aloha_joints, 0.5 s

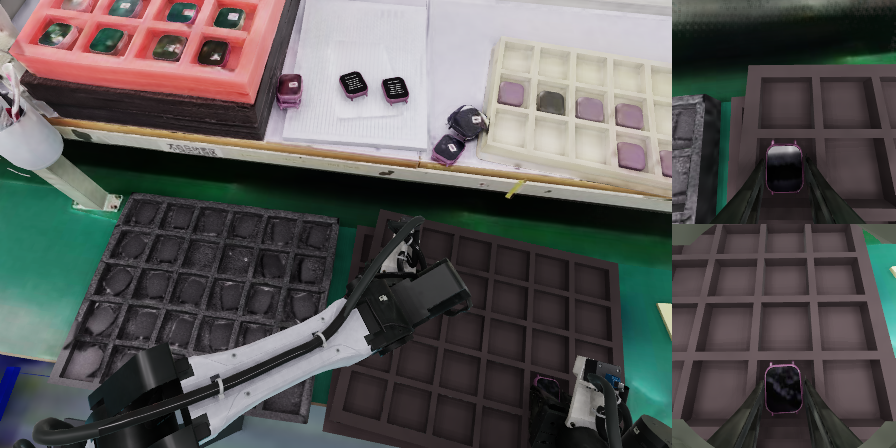R joints -23 37 20 -36 -10 -12, 201 -352 75, 61 -7 -79, -11 -99 0, 39. L joints -55 130 104 -38 -27 -43, 367 -94 73, 60 -6 -79, -10 -99 0, 38. Camera 170 -23 699, 40 6 -92, 14 -99 0
[-0.968, 2.266, 1.811, -0.667, -0.473, -0.746, 0.42, -0.394, 0.652, 0.346, -0.622, -0.168, -0.218, 0.42]

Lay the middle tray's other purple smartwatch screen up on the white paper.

[-0.918, 2.075, 1.831, -0.738, -0.441, -0.650, 0.00, -0.241, 0.639, 0.539, -0.686, -0.079, -0.127, 0.00]
